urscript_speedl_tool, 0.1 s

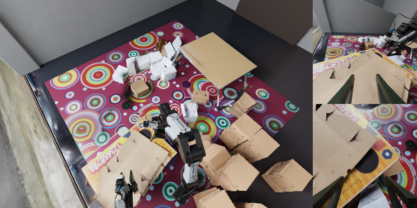R -26 999 387, -58 81 -10, -12 3 99, 92. L -158 926 122, -14 20 97, 97 -16 17, 49. Camera 1260, 0 86 51, 100 0 0

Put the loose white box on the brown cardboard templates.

speedl(in_tool([-0.116, 0.077, -0.037, -0.39, 0.02, 0.53]), a=5) # right
rq_move(0) # right
speedl(in_tool([0.000, 0.000, 0.000, 0.00, 0.00, 0.00]), a=5) # left
rq_move(122) # left
